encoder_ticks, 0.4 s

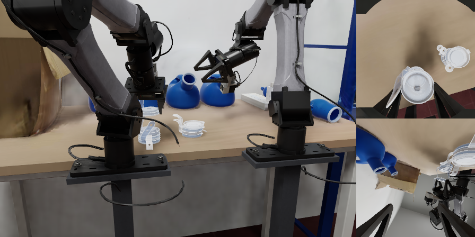R joints -4 100 72 -58 -64 74, 329 -65 176, 8 90 -42, -95 -5 -30, 90. L joints -28 48 31 -46 -5 -12, 192 121 94, 45 -14 -88, -26 -97 2, 62. Camera -577 173 276, 95 -17 -26, -17 -98 0
2004,3185,2864,1386,1315,2890,90,1729,2589,2404,1529,1996,1915,62

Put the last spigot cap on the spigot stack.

2004,3185,2864,1386,1315,2890,90,1724,2586,2377,1521,1992,1906,50
